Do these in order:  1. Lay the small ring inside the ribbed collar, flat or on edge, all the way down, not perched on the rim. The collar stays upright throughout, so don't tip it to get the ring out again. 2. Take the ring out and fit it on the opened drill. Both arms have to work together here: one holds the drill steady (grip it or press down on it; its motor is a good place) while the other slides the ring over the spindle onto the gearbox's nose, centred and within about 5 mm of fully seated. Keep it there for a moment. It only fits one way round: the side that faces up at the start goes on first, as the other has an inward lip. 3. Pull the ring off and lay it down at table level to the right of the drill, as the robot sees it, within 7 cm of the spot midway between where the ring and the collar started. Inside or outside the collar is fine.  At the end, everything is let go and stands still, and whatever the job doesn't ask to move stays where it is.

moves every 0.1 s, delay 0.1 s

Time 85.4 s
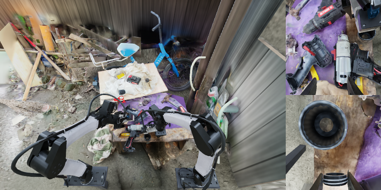C549 R523706344493600499487500599035 L476684355568568527505532405045

R501511496498497496500 L500491500
R501509497498498496500 L500492500
R501505498499498498500 L501492501
R500502499 L501492501
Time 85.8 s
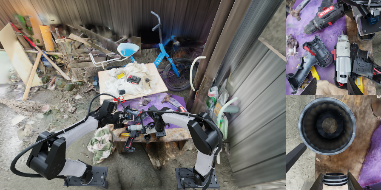C549 R523709343496600497485502599035 L476683355568568527505533406045

L501494500
L501495500
L502496501
L501497501
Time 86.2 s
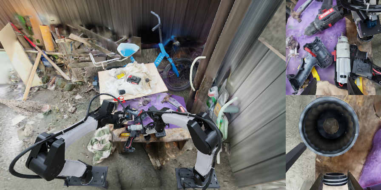C549 R523709343496600497484502599035 L477682355569567527504533406045

L501499501
hold
hold
R500500500500501500516
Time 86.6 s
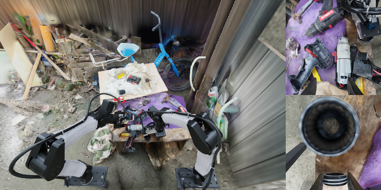C549 R523709343496600497484502599035 L477682355570567527504533406045

R500500501500501500516
R500500501500501500510
hold
hold
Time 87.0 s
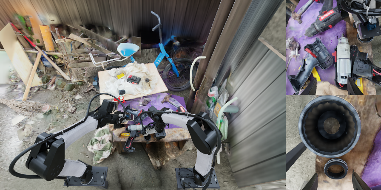C549 R523709343497600497484503599050 L477682355570567527504533406045

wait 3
R500493501502500501500
R500487501503500502500
R499471501507500505500
R498454502511500509500
R498443502513500511500
R500442500513500511500
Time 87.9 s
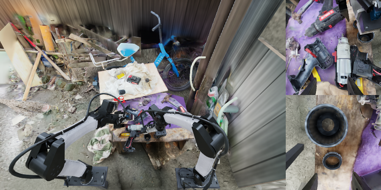C549 R522699344490599506484492598050 L477682355570567527504533406045

R501457499510500509500
R500468499507500507500
R500481499504500504500
R500488499502500502500
